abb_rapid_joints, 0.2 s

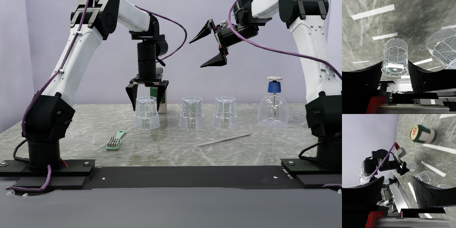R joints 11 120 107 -28 -55 37, 464 -58 232, 26 89 -38, 19 -43 -88, 86. L joints -27 130 113 -69 -1 -18, 382 113 69, 8 -2 -100, -14 -99 0, 71. Camera -705 46 303, 97 -1 -23, -1 -100 0
T_ROB_R: MoveAbsJ [10.5,120.3,107.1,-27.5,-55.2,37.3], vmax, fine, tool0;
T_ROB_R: g_MoveTo 86.4;
T_ROB_L: MoveAbsJ [-26.5,129.8,113.5,-68.6,-0.8,-17.5], vmax, fine, tool0;
T_ROB_L: g_MoveTo 70.9;

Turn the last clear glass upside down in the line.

T_ROB_R: MoveAbsJ [12.5,120.7,101.3,-14.5,-49.9,26.9], vmax, fine, tool0;
T_ROB_L: MoveAbsJ [-26.9,130.6,113.2,-68.1,-1.1,-17.5], vmax, fine, tool0;
T_ROB_L: g_MoveTo 51.9;
